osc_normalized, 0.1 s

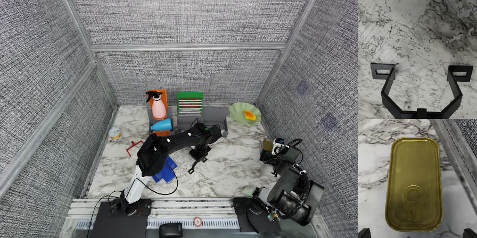R 252 -462 60, 67 -23 -70, -33 -94 0, 79. L 221 -46 92, -1 -1 -100, 64 -77 0, 8. Camera -156 56 856, 66 1 -75, -1 -100 -2

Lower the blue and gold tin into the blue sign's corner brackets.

[0.016, -0.011, -0.011, -0.005, -0.006, -0.002, -0.68, 0.000, 0.000, 0.000, 0.000, 0.000, 0.000, 1.00]
